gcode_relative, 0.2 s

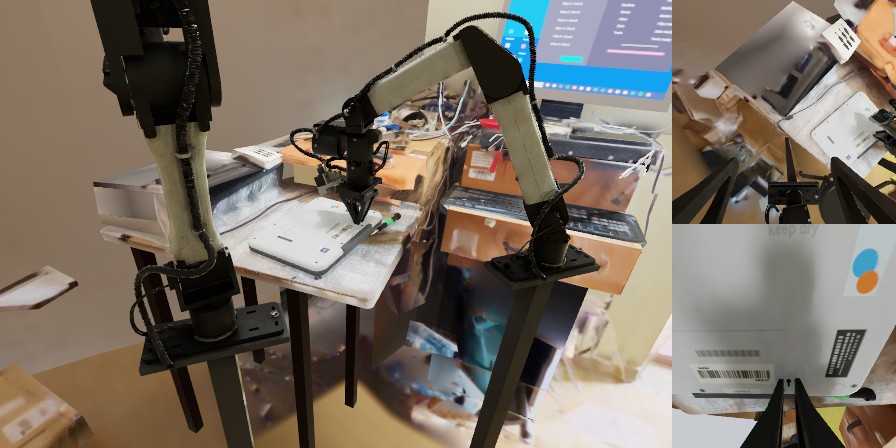R 242 -11 38, -1 -1 -100, 64 -77 0, 12. L 273 350 311, 46 -1 -89, 0 -100 2, 94. Camera -446 256 421, 84 -26 -48, -30 -96 0

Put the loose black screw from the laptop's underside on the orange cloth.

T1 G91 G1 X0.3 Y-0.3 Z0.0 A0.0 B0.0 C0.0 S3.1
